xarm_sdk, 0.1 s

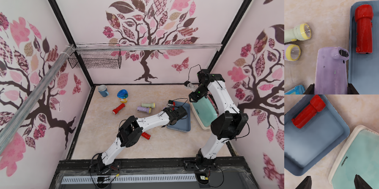R 373 -314 230, 22 1 -98, 56 -82 11, 58. L 315 -117 113, 65 0 -76, -18 -97 -16, 41. Camera -125 66 879, 64 -1 -76, -2 -100 0
right.set_servo_cartesian([373.3, -313.9, 229.8, 173.5, -10.7, 35.5])
right.set_gripper_position(523)
left.set_servo_cartesian([315.3, -117.2, 113.3, -168.3, -39.4, -17.9])
left.set_gripper_position(369)

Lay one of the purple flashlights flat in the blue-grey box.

right.set_servo_cartesian([350.1, -344.6, 274.8, 165.8, -8.0, 52.5])
right.set_gripper_position(526)
left.set_servo_cartesian([303.3, -152.0, 125.1, -162.5, -40.4, -24.6])
left.set_gripper_position(139)
